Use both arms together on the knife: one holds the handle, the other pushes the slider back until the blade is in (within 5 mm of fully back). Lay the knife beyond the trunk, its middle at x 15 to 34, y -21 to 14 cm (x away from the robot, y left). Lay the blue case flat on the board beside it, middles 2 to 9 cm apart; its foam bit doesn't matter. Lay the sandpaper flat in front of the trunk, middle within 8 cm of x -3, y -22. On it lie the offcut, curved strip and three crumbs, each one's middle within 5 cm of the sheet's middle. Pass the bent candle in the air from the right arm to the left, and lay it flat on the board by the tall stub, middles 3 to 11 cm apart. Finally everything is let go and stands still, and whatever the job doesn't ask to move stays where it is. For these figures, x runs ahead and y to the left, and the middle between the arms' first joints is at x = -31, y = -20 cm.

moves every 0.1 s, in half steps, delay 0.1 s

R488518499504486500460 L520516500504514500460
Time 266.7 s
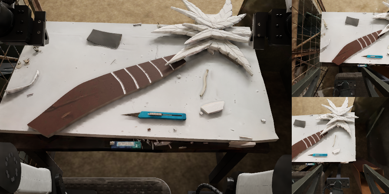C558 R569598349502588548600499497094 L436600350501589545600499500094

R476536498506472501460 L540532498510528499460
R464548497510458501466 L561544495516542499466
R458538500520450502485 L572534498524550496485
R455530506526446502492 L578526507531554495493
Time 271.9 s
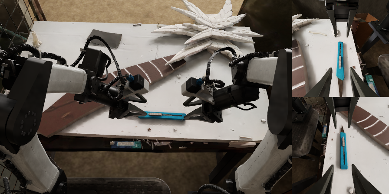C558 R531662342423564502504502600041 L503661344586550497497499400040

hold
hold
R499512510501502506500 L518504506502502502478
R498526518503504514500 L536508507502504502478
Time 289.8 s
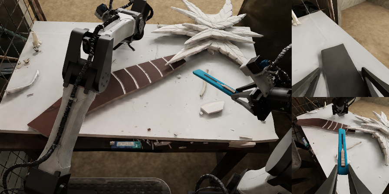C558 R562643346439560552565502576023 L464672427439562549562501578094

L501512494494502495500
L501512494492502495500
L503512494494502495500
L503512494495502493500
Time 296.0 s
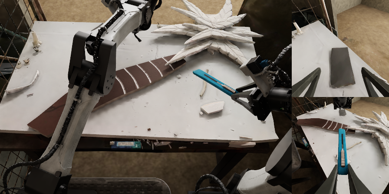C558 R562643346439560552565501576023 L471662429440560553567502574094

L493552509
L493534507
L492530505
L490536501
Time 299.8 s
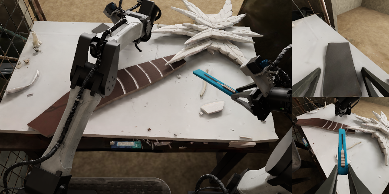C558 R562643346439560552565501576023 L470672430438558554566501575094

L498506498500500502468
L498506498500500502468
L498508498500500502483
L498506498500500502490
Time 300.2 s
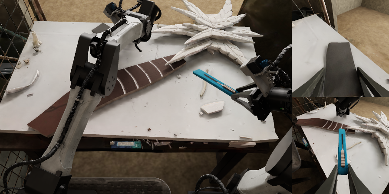C558 R562643346439560552565501576023 L470672430438558554566501575072

L498506498500500502490
L498506498500500502490
L496506498
L496506498
L496506498
L498506498
L498508498
L498506498
L498508498
L498506498
L498506498
L498506498
L500506498
L500506498
L498506498
L497480494498502500490
L497454490496506498490
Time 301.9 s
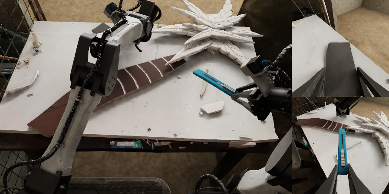C558 R562643346439560552565501576023 L470672430438557554566501575072

L499414470494514495490
L502374456495520493490
L517366447501526494490
L532360455515526493490
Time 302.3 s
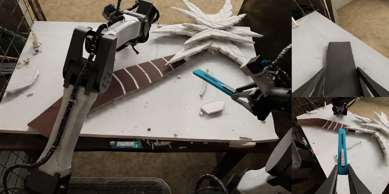C558 R562643346439560552565501576023 L470671422443565550571509570071

L541356463527526494490
L544362500537518493490
L537368531545510492490
L536374527547510490490
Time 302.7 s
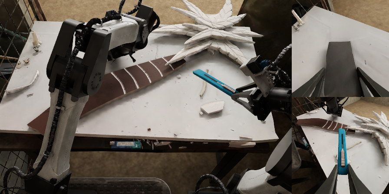C558 R563643346439560552565501576023 L473667408450572549580516558071

L540382498545514492490
L550378478545520492490
L554368503549516490490
L543368532551508488490
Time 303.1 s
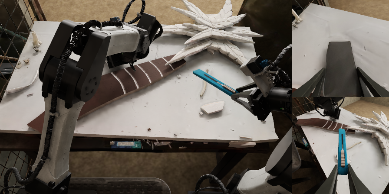C558 R563643346439560552565501576023 L477668399455573552585517550071

L540372528551508486490
L544382502547512488490
L548382478545518488490
L554374501547514486490
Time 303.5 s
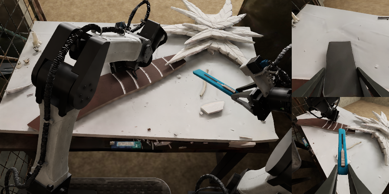C558 R563643346439560552565501576023 L481667393460572556589516543071

L560374503550516484490
L558378499548516482490
L558386479546518484490
L554384497546514484490
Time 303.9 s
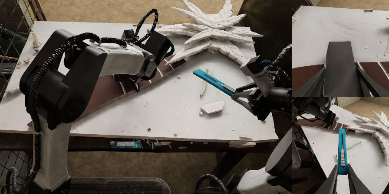C558 R563643347439560552565501576023 L487666384468572562594514532071

L558384499546514480490
L559386495546514480490
L560390477544516480490
L559388493542512480490
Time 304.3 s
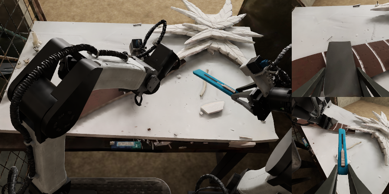C558 R563643347439560552565501576023 L493665374476571566597514520071

L559388493542512476490
L559390489542514476490
L563396471540516475490
L559396487540512475490
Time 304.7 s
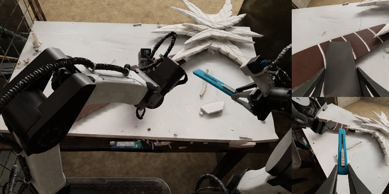C558 R563643347439560552565501576023 L499664365484571569599513509071

L561396489538512473490
L562398485539512471490
L567400472537516471490
L562400485537512471490
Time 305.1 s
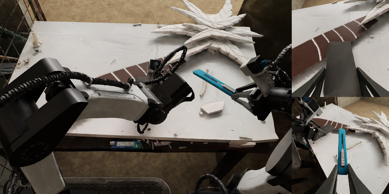C558 R563643347439560552565501576023 L505663355493571570599513497071

L554426501537506471490
L547454510535502469490
L545472508535502471490
L547458516535498471490
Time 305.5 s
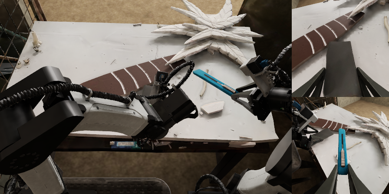C558 R563643347439560552565501576023 L509666348500570571599512488071

L546458530535494471490
L540454542535492469490
L535462541533490471490
L529464537530490475490
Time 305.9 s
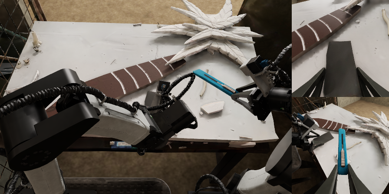C558 R563643347439560552565501576023 L511671347504568573599510486071

L525466532526492476490
L520472528524492482490
L514474523519494486490
L512480521517494487490
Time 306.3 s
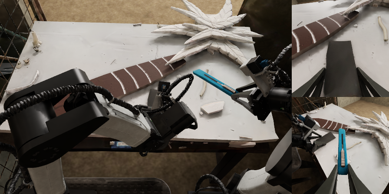C558 R563643347439560552565501576023 L514672349507564576599504487071

L509484517515494489490
L505488514515494491490
L503490512513494493490
L501490510510496495490
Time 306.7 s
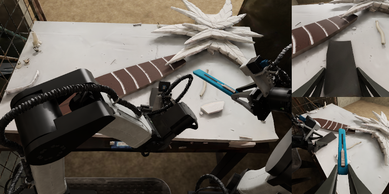C558 R563643347439560552565501576023 L515672350508561578599501488071

L499490510510496497490
L499490510508496497490
L499490508508496497490
L499490508508496497490
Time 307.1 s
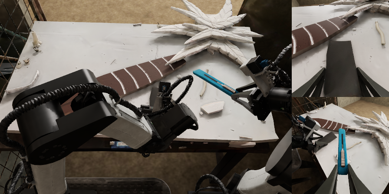C558 R563643347439560552565501576023 L515672350508560579599501489071

L499490508508496497490
L499490508508496497490
L499490508508496497490
L499490508506496497490
L497490508506496497490
L499490508506496497490
L499490506506496497490
L499490506506496497490
L499490508506496497490
L499490508506496497490
L499490508506496497524
L499490506506496497524
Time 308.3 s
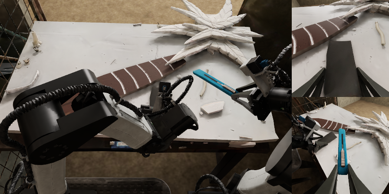C558 R563643347439560552565501576023 L515672350508560580599502489074

L499490506506498497517
L500490504506498497500
L500490504506498497500
L502490504
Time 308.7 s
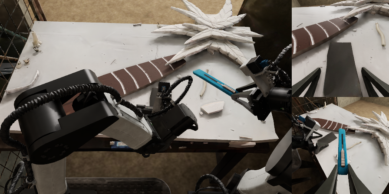C558 R563643347439560552565501576023 L515672350508559580599501490093

L499490506
L499492506
L500464504
L500438502
R485502511 L487416487496498500500
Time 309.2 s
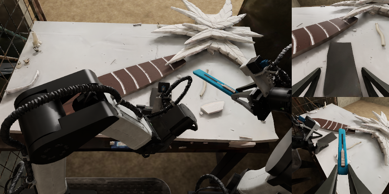C558 R563643347439560552565501576023 L514672350508559580599501490094

R470502521 L478398474492496497500
R462504527 L480388472491494491500
R447508533 L477402464489490485500
R444514539 L472424453485486485500
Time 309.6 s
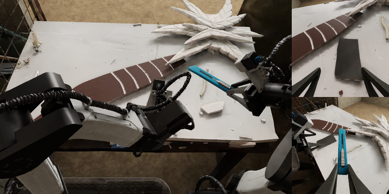C558 R558643350438559552564500577023 L507665345503567574599508489094

R440516547 L461444442481484484500
R460512539498506500490 L474450458487486483500
R462510545500508498490 L472452457487486483500
R457510550500510498490 L466458453485484483500
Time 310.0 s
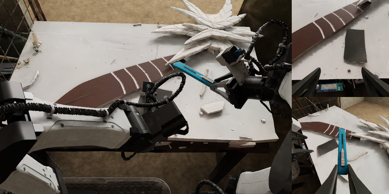C558 R549644355436559550563502578023 L500662335499576565599509492094

R441514555498506498490 L459460442483484482500
R456516544498508498490 L468462455489486483500
R461520551496510498490 L469482459489486485500
R455522558498510498490 L469502459489486485500
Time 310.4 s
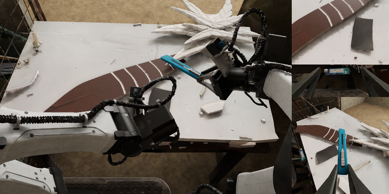C558 R540643361436558550562502578023 L493661327497583555600507496094

R442522563498508498490 L468512455487486485500
R437514573502510496490 L486512473494488481500
R439504581506510497490 L507510493502490480500
R440494589510512497490 L522512506508492479500
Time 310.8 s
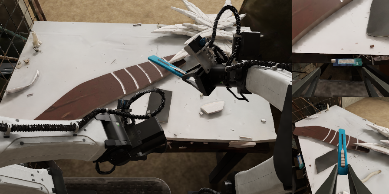C558 R529648366435561546561506579023 L485668319492589546599510499094

R440492591510512497490 L531498515512494477500
R438494589510512497490 L540484522514494475500
R436496587510510497490 L544474524514494475500
R434498585510510497490 L542472524514494477500
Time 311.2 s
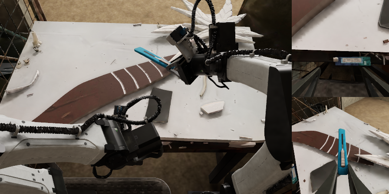C558 R518648375436561546562505579023 L483672317491590544599511499094

R432498584510510497490 L538472521514494477500
R433498582510510499490 L536470521514494477500
R431500582510510499490 L532470521514496481500
R429500582510510499490 L526472518511498485500
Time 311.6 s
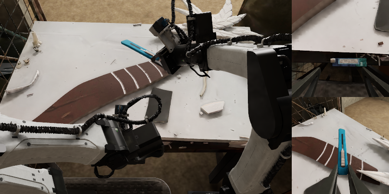C558 R507649384436562546562505579023 L485672318494589545600507501094

R429502582508510499490 L521478514509498489500
R427502580510510499490 L513482511508498495500
R427506580508510499490 L505490508506500499500
R429512574508510499490 L499494506
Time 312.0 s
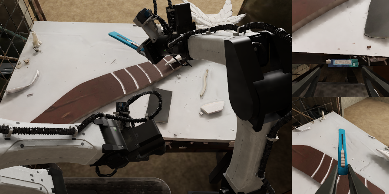C558 R496650394436561547562504579023 L488670319499588548600501502094

R438536567506510499490 L498498504
R449560554504508496490
R460572547504508496490
R472568540506508499490
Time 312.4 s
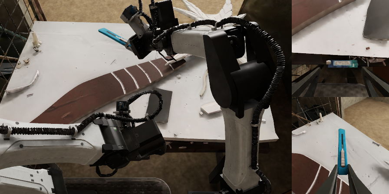C558 R487655401437562546562504578023 L488669320499587549600500502094

R481550534510508501490
R483532533514508501490
R485522529516508501490
R486526525514506501490
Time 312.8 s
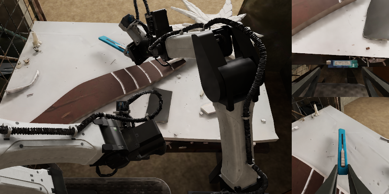C558 R485663402438563546563505578023 L488669320499587549600501502094

R488532519510506501490
R491538513508506499490
R491540511506506499490
R491542509506506499490
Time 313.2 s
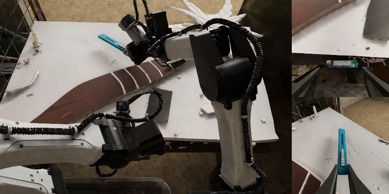C558 R485664404437561548563503578023 L488669320499587549600501502094

R493544507504506498490
R493546505504506496490
R494542503504506496490
R494536503504504496490
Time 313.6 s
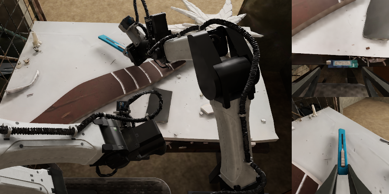C558 R485666405437561549563503577023 L488669320499587549600501501094

R494534503504504498490
R493532505504504498490
R494532503504504496490
R494532503504504496490
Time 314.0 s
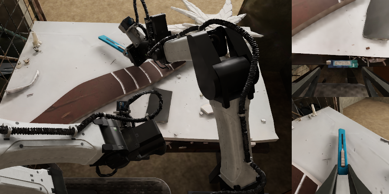C558 R485667405437560549563503577023 L488669320499587549600501501094

R496528502502504498490
R496516504
R499500506
hold
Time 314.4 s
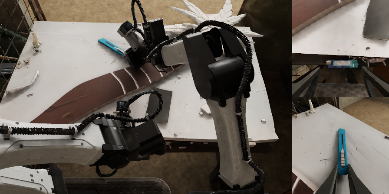C558 R484671405438561550564502577023 L488669320499587549600501501094

hold
hold
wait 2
R500500500500500500520 L508506501
R500500500500500500520 L518512504
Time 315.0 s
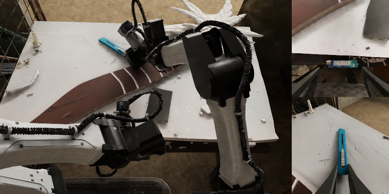C558 R484671405439560551565501576024 L488669320499587549600501501094

R500500500500500500517 L518526504
L514538503
R500474498 L506536499
R500448498 L496536496
